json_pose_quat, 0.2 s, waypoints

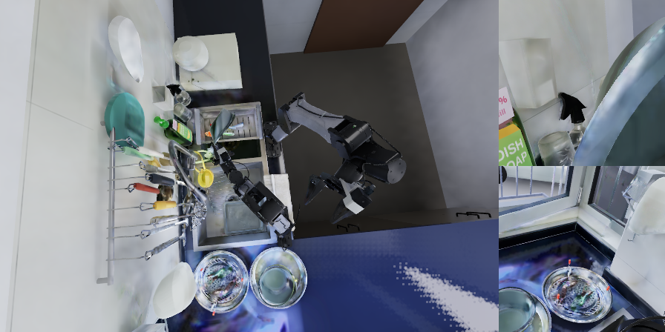R -36 124 517, 66 73 -19, 75 -62 22, 92. L 287 -181 209, 41 -88 23, -89 -44 -10, 14. Camera 154 74 1065, -1 -16 -99, -100 9 0
{"right": {"position": [-0.036, 0.124, 0.517], "rotation": [0.192, -0.664, -0.391, -0.608], "gripper": 0.092}, "left": {"position": [0.287, -0.181, 0.209], "rotation": [0.387, 0.508, -0.360, 0.680], "gripper": 0.014}}

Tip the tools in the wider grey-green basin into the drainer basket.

{"right": {"rotation": [0.191, -0.664, -0.390, -0.609]}, "left": {"position": [0.269, -0.144, 0.201], "rotation": [0.379, 0.598, -0.330, 0.624], "gripper": 0.000}}
